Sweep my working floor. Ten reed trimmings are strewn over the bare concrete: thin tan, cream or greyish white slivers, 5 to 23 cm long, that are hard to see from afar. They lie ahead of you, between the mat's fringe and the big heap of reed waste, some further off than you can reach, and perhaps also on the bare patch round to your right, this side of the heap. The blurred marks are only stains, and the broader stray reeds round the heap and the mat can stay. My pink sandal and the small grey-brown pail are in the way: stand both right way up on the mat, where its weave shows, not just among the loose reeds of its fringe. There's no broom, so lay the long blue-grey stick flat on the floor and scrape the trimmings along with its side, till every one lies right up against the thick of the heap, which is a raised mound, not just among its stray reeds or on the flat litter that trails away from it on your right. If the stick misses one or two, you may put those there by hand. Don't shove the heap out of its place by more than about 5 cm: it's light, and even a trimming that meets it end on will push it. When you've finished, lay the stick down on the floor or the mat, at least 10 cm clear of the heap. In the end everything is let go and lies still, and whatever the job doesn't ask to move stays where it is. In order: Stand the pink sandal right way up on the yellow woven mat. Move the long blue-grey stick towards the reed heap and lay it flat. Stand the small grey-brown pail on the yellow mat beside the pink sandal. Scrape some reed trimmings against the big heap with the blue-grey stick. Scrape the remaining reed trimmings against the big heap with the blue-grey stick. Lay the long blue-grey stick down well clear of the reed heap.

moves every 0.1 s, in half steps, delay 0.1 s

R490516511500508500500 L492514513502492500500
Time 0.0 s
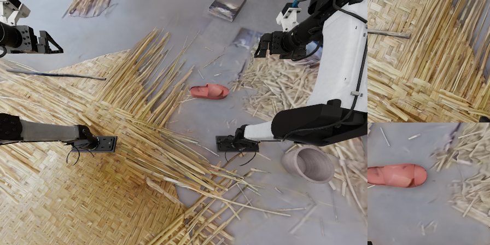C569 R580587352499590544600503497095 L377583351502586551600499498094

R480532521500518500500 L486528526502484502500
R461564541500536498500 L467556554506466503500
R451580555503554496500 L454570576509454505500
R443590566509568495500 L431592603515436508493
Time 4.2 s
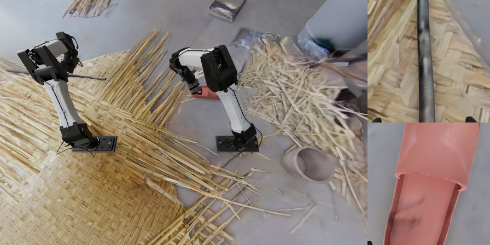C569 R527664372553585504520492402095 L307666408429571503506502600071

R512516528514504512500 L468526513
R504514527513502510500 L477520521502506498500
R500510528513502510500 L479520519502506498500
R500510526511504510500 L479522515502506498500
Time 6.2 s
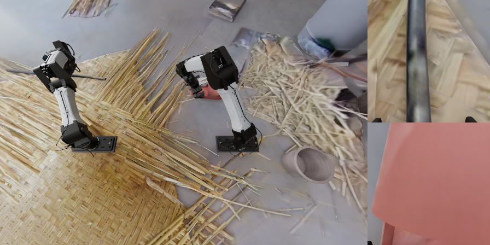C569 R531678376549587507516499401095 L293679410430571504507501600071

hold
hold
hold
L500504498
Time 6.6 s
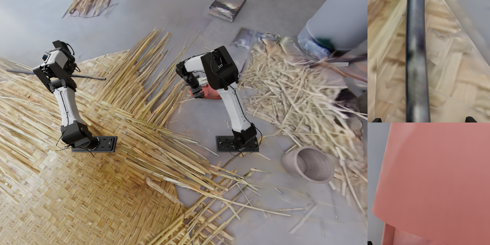C569 R531679376549587507516499401095 L293679411430571504507501600071

L500504498
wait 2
R498498500500500500460 L500504498498500500460
R498498500500500500460 L500504498498500500460
R498498500500500500470 L500504500498500500460
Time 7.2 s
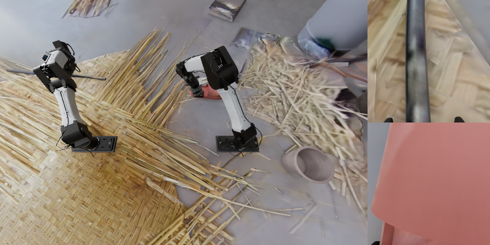C569 R531679376549587507516499401081 L293679410430571504507502600043

R498498500500500500470 L500502502500500500467
R498498500500500500470 L500502502500502500468
L502500502502502500468
L500502502
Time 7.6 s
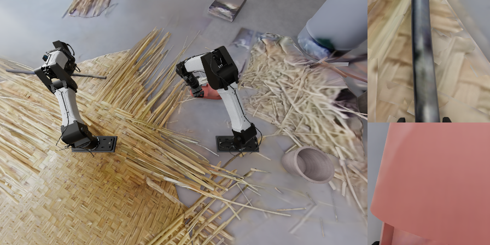C569 R531679376549587507516499401081 L293679410430571503507502600032

hold
hold
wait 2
R500482500 L505484497
R500468502500498500490 L507466493
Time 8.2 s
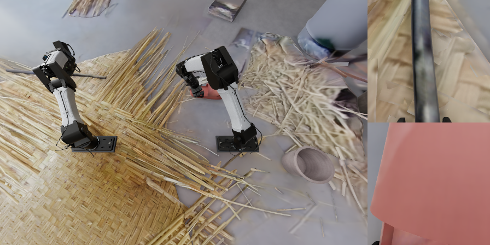C569 R531679376549587507516499401081 L293679410429571504507502600032

R500438502500494500490 L512438488
R497408504500490500490 L515410484
R497382508504488503490 L515384484
R494368511506486503490 L514362490
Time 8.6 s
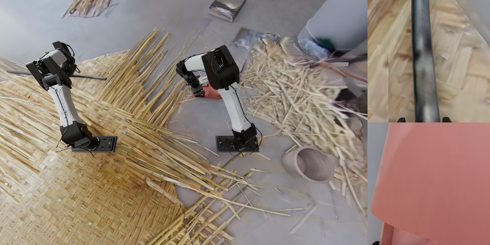C569 R532674375549587506518497402081 L295678407431572502509505600032

R496384510504488503490 L509358497509498505490
R501408504502490500490 L502358502511496508490
R504442501500492498490 L497380506513496510490
R505462497501494496490 L495402505513496510490
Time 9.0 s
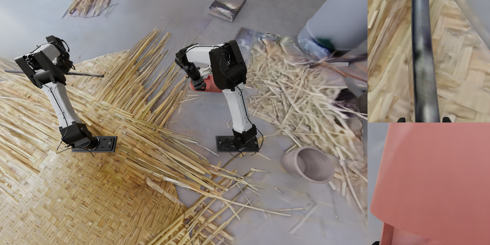C569 R530660376547588510522499402081 L297668404433575501509507599032

R502468502 L493414509513496510490
R499470504 L492416511513496510490
R499470508504496501490 L490416513514496512490
R499470508506496501490 L490414515514496512490
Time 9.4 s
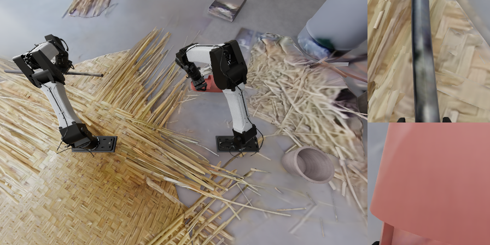C569 R531660375548587508523496403081 L298667403434575500509508599032

R499472508506496501490 L488418514514496512490
R499476508506498501490 L488430512512496512490
R499486506 L489454506507498509490
R502498502 L491480503503498507490
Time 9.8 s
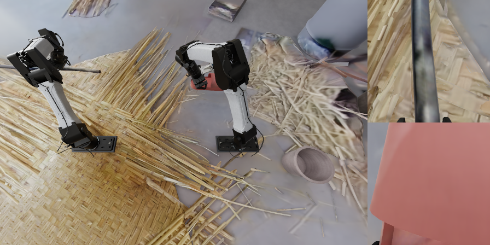C569 R531656376547588510524499403080 L297658405432573503508503600032

hold
R502504500 L498506502
R500504498 L500506502
R500506498 L500506502
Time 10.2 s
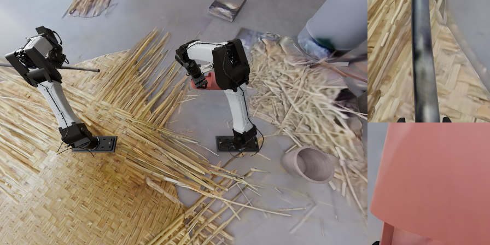C569 R531655377547588511524499403080 L296656405430572503507502600032

R500506498 L500506502
R500506498 L500508502
R502506498 L502508500
R502506498 L502508500
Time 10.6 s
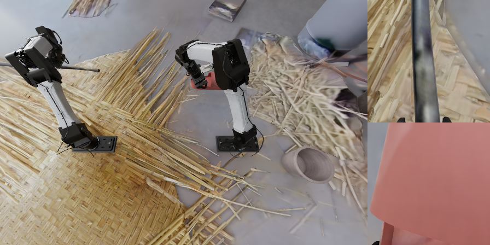C569 R531655376547587511524499403080 L296656405430571504507502600032

R500506498 L502508498
R502506498 L502508498
R502506498 L502508498
R500504500 L502508498
L502508498
L502508498
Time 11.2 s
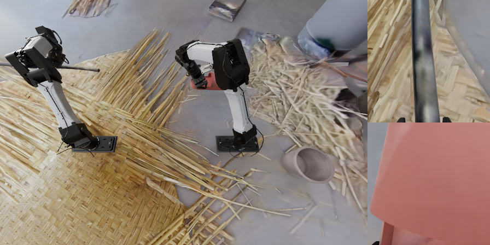C569 R531656376547587511525499403080 L296656405430571504507501600032

L502508498
R485500492500490500490 L521508509498504500490
R471496481500480500490 L537506520498508500490
R442488459500460500490 L575504538498514500490
R418472443502444502490 L605500553498520498490
R400454430505430505490 L628492560500524498490
R394446427507422507490 L636480560502524498490
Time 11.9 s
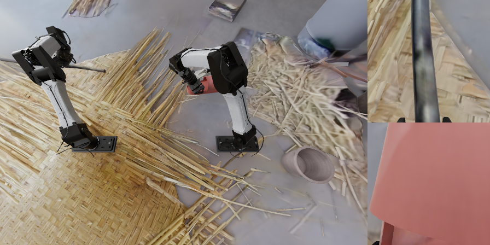C569 R522657367547587518544495410080 L307658411430571508515504599032

R401450422505418507490 L638472552504524501490
R407458419503418505490 L633460545506522501490
R414462414503416505490 L630452538508520501490
R417462410503416505490 L628450536510520502490
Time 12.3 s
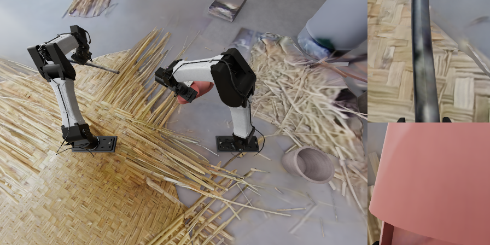C569 R507651351533587535578496437080 L332660420433573517531506595032

R424458405503416507490 L631454529508520501490
R428456404505416509490 L634458521506520501490
R435458401503416509490 L635462515506522501490
R439462397503416509490 L637462507504522501490
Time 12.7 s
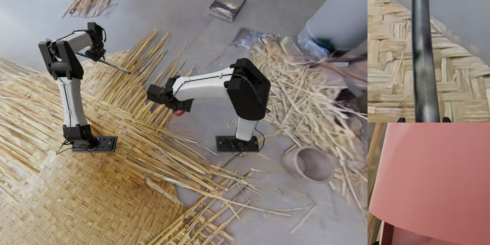C569 R497646333515588546597495477080 L355658425436572528544504590032

R437466397501416508490 L634462499504522501490
R437470395499414508490 L634460495506520501490
R431474394497414508490 L634462484506520501490
R426478391495414509490 L634464482506520499490
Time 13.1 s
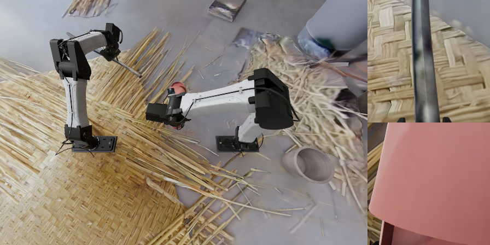C569 R491642316495587549598494521080 L379657426441572537557505582032

R418484388492412511490 L633466478504522499490
R417488386492412511490 L631468476504522499490
R416488380492410511490 L631472468504522499490
R415486371490410513490 L629474463504520499490
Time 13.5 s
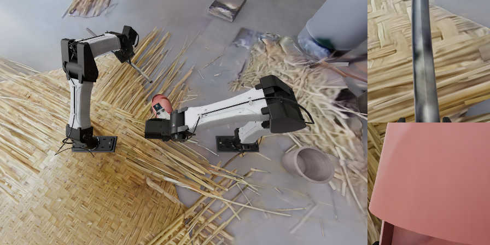C569 R482641299477588541579492560080 L403656423448572545569504573032

R418484364490408513490 L630478460504520499490
R423484356488408512490 L628478459504520499490
R428486349488408512490 L623480450504520501490
R432486342488408512490 L620484444502520500490
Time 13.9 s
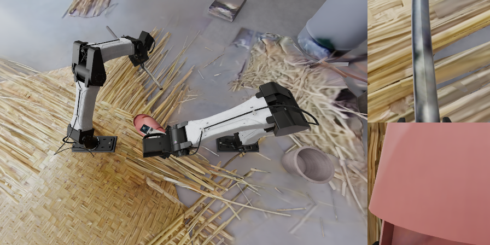C569 R476641280464589526546492589080 L427656417456572554579502562032

R428486327486408512490 L615488435502520502490
R422484314484406514490 L614490431500522502490
R411486304481410515490 L609494422500522502490
R406490299481416515490 L606494419500522502490
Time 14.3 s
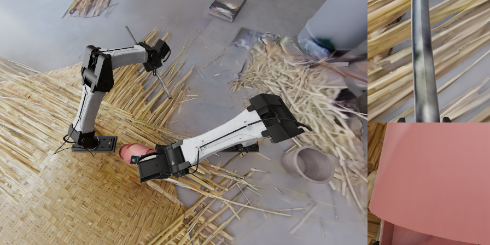C569 R471643257459591508503493600080 L449656407464571560587502549032

R399494302482426513490 L601494412500520502490
R394496307482432513490 L601488412502520500490
R391500317482442511490 L595490408502520500490
R393504327482448509490 L588494400502522502490
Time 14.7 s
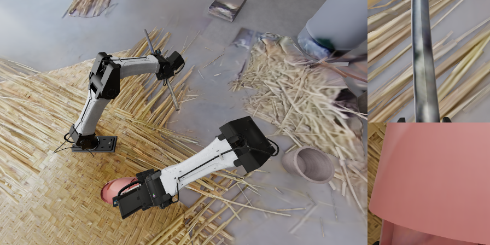C569 R457647230459591491468495595080 L469658393474572565593502536032

R398510334483452505490 L583496396500522502490
R404514339483452503490 L581492395502522502490
R420538364486460502490 L564514415502516500490
R438562389486468500490 L543542434502512500490
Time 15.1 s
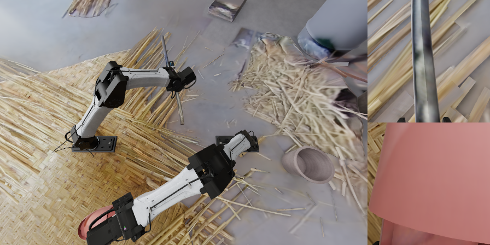C569 R440651207459589481450495586080 L486660375484572568598502521032

R463580425488478496490 L513570466
R474586445488484496490 L491592491
R486564461488488498490 L481588505501494504490
R489536466486490502490 L477582505499494506490
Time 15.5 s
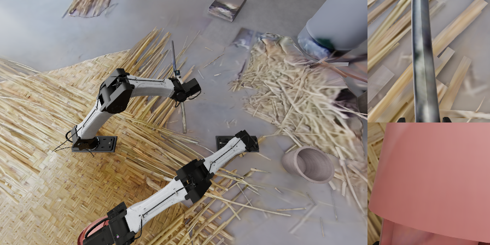C569 R433667198463590479443496582080 L493667368490571570599499515032

R487510466483490505490 L477566505499494506490
R484506463481492507490 L481552507499496506490
R487514464481492505490 L479548507499496506490
R489520466483492505490 L477550505499496508490
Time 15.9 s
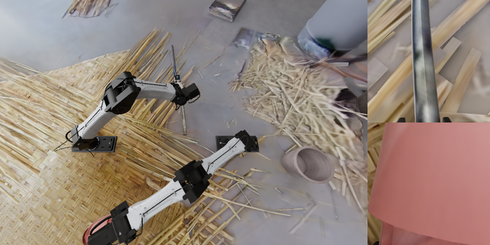C569 R433671198463591479443495582079 L493674368490571570599499516032

R491518466483492503490 L473544502499496508490
R495510469484492501490 L471536502498496510490
R495504469484492501490 L471530502498496510490
R495502469484492501490 L473526504498496510490
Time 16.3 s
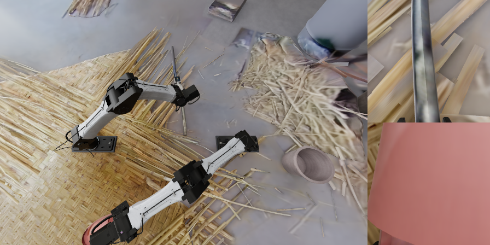C569 R432673198462590479443495582079 L493677368490571570599498516032

R495504469484492501490 L473526502496496510490
R495504469484492501490 L473526502496496510490
R494504471486492502490 L475524502496496510490
R495502477488494502490 L480518501497496508490
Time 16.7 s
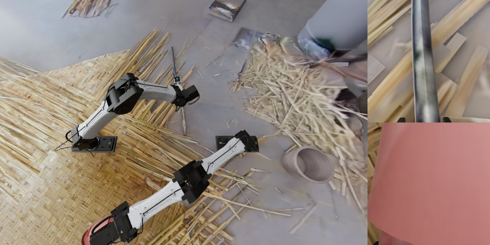C569 R432674197463590476442497581079 L492679368489571570599499516032

R497498483491494503490 L486510498497498506490
R498496490494496501490 L492504497
R501494494 L497502495
R501494494 L499502496
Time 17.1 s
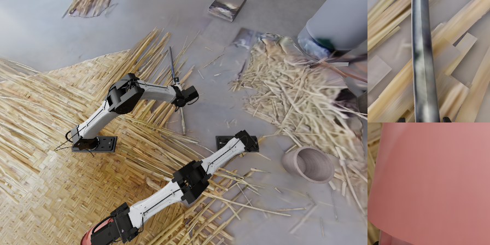C569 R432674194462588472440499580079 L490680369486570570598501518032

R500494498
R500496500
R498496502
R497496504
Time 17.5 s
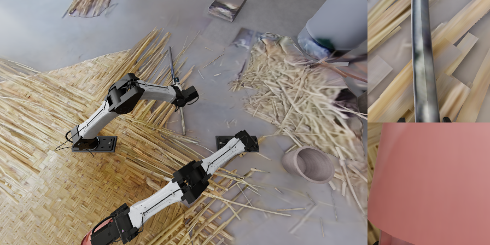C569 R432674193463588470439501579079 L490680369486570570598502518032

R497496504
R497496504
R497496504
R497496504
R497496504
R497496504
R497496504
R497496504
R497496504
R498496502502500500517 L502500498498500498528
R498496502502500500517 L504500499498500498528
R498500502500500502515 L504498501500500498525
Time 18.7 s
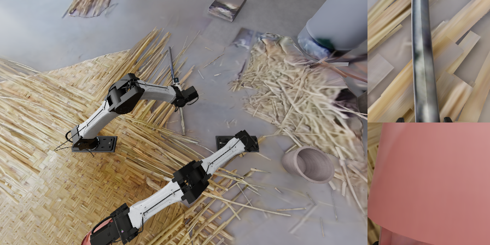C569 R432673193463588470439501579087 L489680368486571569598502518046

R507518505 L504496503
R511526508505500495500 L504496503
R500494502 L504496503
R492480497 L504496503
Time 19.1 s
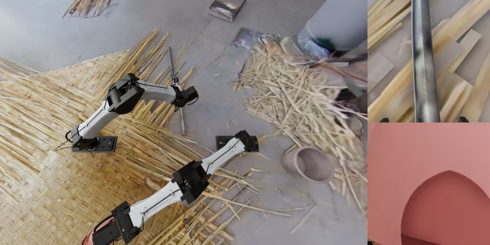C569 R433676194464589471439501579094 L489681368486571569598502518059

R504472503 L505480491
R513456510 L507464479
R526418518 L509434457
R523372520495500505500 L511402441
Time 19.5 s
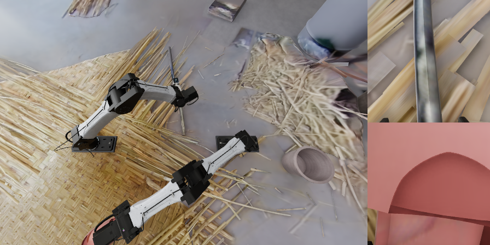C569 R435676196466590473439501579094 L489680368485571569598502519059

R526340539492504511500 L488378448498502500500
R531336560494508511500 L459370465496500501500
R552366609497516506496 L408398506489498504500
R555396650500526502500 L376428541483496505500
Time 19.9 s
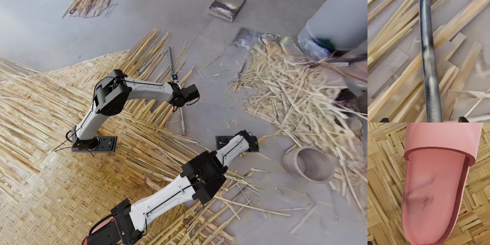C569 R442654202465589472440501580094 L488663360487572568599501517059

R571422679500534498493 L353456558479498507500
R575426682500538498495 L355468560477502506500
R582426673500540500494 L367466546478508501500
R585424667500542500500 L379458538478510497500
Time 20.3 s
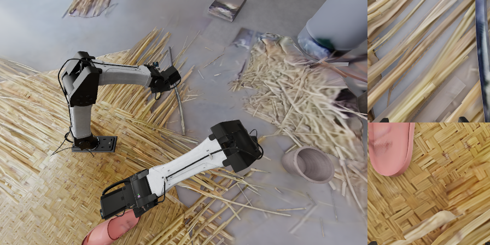C569 R455641230463591480454501589086 L461655369479578559597508524059

R575436678500548498494 L378454528479512495500
R567452691501552494500 L377454523479512493500
R553474705502558490500 L371458508479512493500
R546488710502560486500 L370462500477512492500
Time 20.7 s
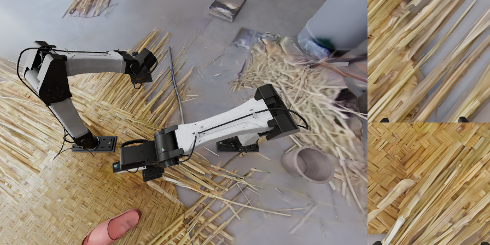C569 R464628260457590490478501598080 L437648375480585549597508525059

R549498706500560486500 L371462486475512492500
R558500701500558486500 L370462476475514492500
R575496692498558488494 L371462460473514490500
R588492686498558490494 L372462450471514489500
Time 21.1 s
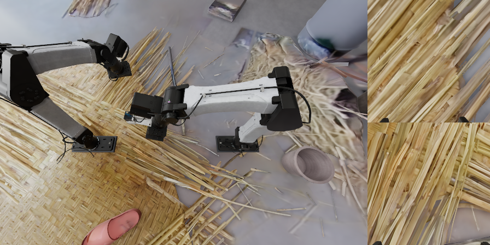C569 R469626296460591505513500599078 L413640375483590540596506526059

R606488674498558490494 L386464442474516488500
R620488666495560491500 L401468436474516486500
R636488653495560491500 L432478441478516486500
R646486644495560491500 L457484449482516487500
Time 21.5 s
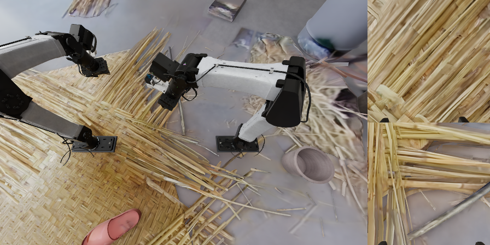C569 R484624328467593518547500588071 L391633368488595530596504527059

R660484626493560493495 L487492468489516490500
R669484613493560493495 L505494483495514493500
R680480595493562495495 L511496494499512496500
R684476579493560495500 L510496498501508496500
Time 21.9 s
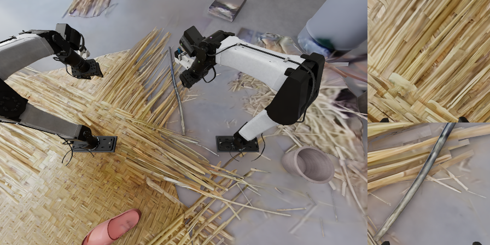C569 R510622353478594526577500564067 L386632363492597524597502523059

R692474556494562497500 L508496499501506496500
R696474539494562497500 L508496499500506498500
R700480513494564497500 L506496499
R703486499493566495500 L504496501
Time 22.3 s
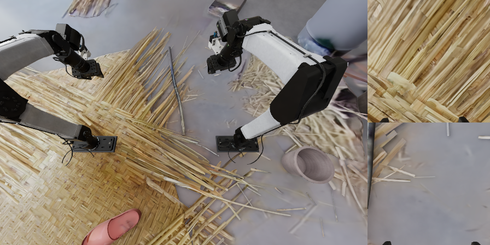C569 R543619366490595530595500530065 L386632363494597524598501521059

R703494483493568495494 L504496503
R703502471493570493494
R701508455493572491500
R697512442493574491500
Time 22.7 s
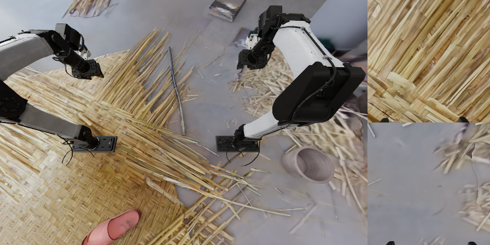C569 R578617366505595530600498490059 L387632363494597524598501520059

R689518418493576491500
R681520401493578491500
R668522381491578491500
R660518369494578489500
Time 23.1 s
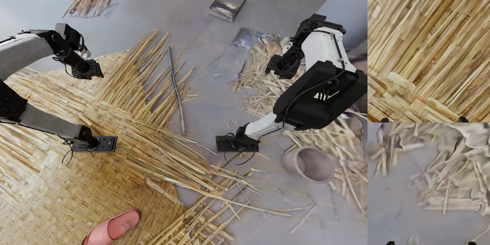C569 R611620354521595522586493450059 L387632363494597524598501520059

R643516350492578489495
R631516336492580489495
R609514323489580490500
R594516312489580492500
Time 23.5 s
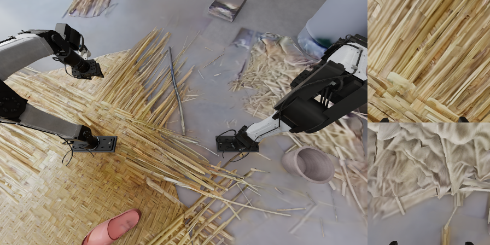C569 R636622330532595506556487418055 L387632363494597524598501520059

R569516306489580494500
R551516302489578494500
R528516322488570496500
R511514342488560496500
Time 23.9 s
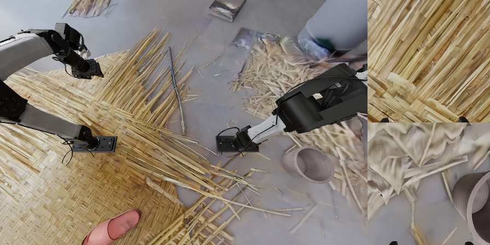C569 R650624295532593485510481402055 L387631363494597524598501520059

R499510387490544498500
R493510414492534499500
R491506452494520499500
R492508474496512501500
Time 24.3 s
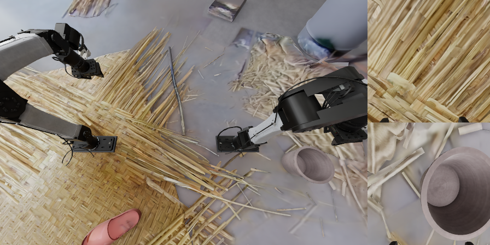C569 R651625280530592476491477403055 L387631363494597524598501520059

R492508489498506502500
R491508493
R491508493
R491508493
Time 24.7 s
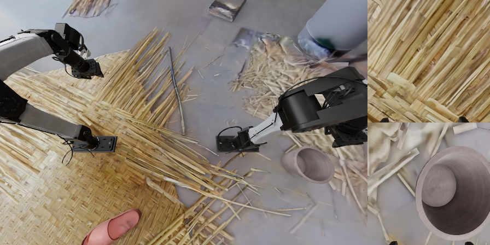C569 R651625279530592475489477403055 L387631363494597524598501520059

R491506493
R495502493
R497500495
hold
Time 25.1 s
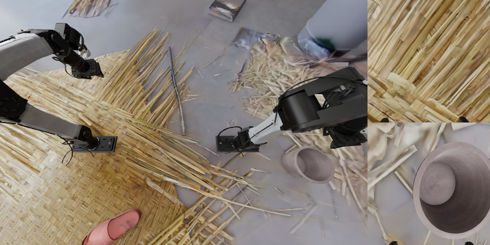C569 R650626278529592474488476404055 L387631363494597524598501520059

hold
hold
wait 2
R509516497
R517534495
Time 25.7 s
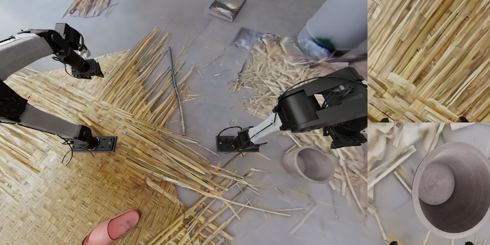C569 R650626278529592474488476404055 L387631363494597524598501520059

R531560493500502500500
R544580491
R550590492
R552588492
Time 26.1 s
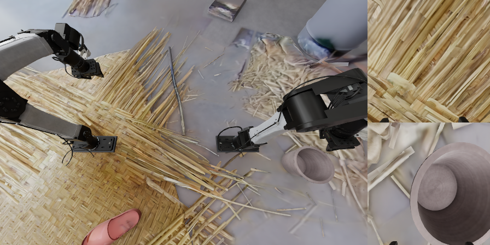C569 R653634276527592473485476404055 L387631363494597524598501520059

R543574497501498496500
R535566499
R524558502
R518554503
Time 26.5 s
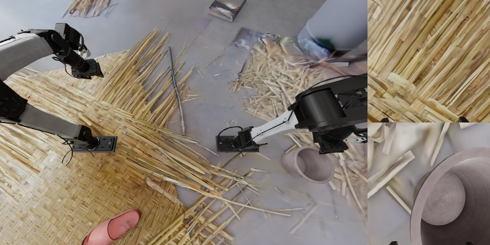C569 R657646275527592472484476404055 L387631363494597524598501520059

R516552504
R512552504
R512552504
R510552504
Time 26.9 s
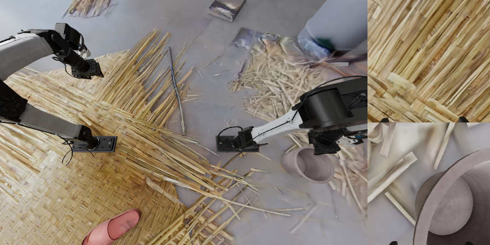C569 R658653275528592472484476404055 L387632363494597524598501520059

R510548504
R508548503
R508534503
R506524503
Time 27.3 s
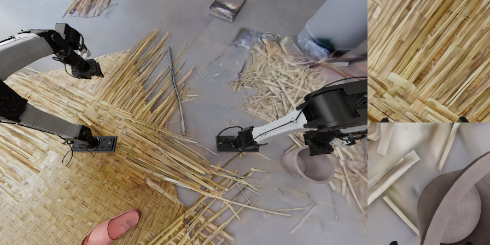C569 R658659275529592472484476404055 L387632363494597524598501520059

R506516503
R504514503
R499516504499496504500
R497516504499496506500
